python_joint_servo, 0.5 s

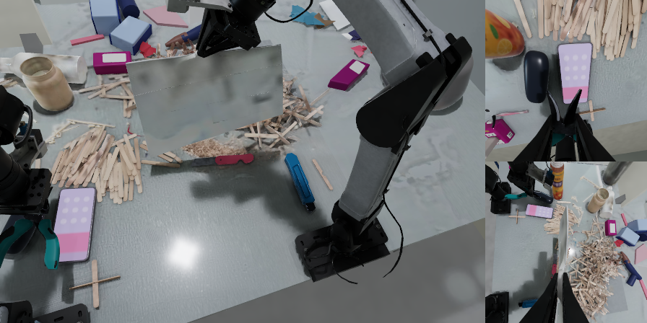R joints 24 103 122 -87 -28 -56, 310 -85 322, 12 57 -81, 99 -10 7, 9. L joints -15 77 56 -70 0 0, 200 254 118, -1 0 -100, -27 -96 0, 31. Camera -119 37 703, 46 -25 -85, -32 -94 11
right.servo_j([0.417, 1.790, 2.130, -1.520, -0.492, -0.980])
right.gripper.move(0.009)
left.servo_j([-0.268, 1.346, 0.974, -1.215, 0.005, 0.005])
left.gripper.move(0.031)

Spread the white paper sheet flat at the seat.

right.servo_j([0.704, 1.679, 1.803, -1.333, -0.544, -0.920])
right.gripper.move(0.000)
left.gripper.move(0.016)
